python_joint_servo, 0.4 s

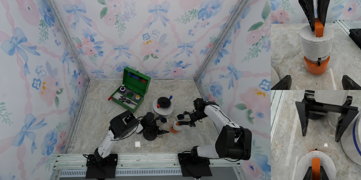R joints -8 83 55 -72 -36 -108, 207 -231 124, -7 61 -79, 99 12 1, 12. L joints -54 126 52 56 37 12, 211 -156 62, -5 -97 -24, -100 5 0, 83. Camera -94 95 902, 61 -2 -79, -1 -100 1
right.servo_j([-0.137, 1.454, 0.959, -1.260, -0.636, -1.892])
right.gripper.move(0.012)
left.servo_j([-0.941, 2.206, 0.903, 0.973, 0.651, 0.209])
left.gripper.move(0.083)

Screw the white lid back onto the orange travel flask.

right.servo_j([-0.129, 1.466, 0.912, -1.186, -0.626, -1.870])
right.gripper.move(0.000)
left.gripper.move(0.084)
